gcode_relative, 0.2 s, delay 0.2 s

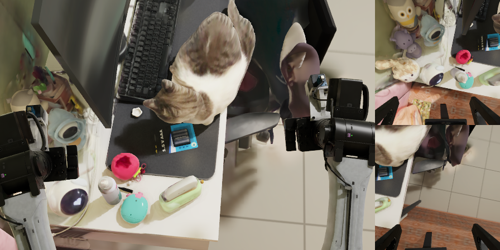R 281 -284 312, 47 -2 -88, -1 -100 2, 95. L 274 275 306, 44 0 -90, -2 -100 -1, 95. Camera -115 27 1219, 43 -5 -90, -11 -99 0

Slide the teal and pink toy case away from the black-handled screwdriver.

T1 G91 G1 X-23.2 Y37.7 Z-15.9 A0.6 B-3.2 C0.6 S89.6
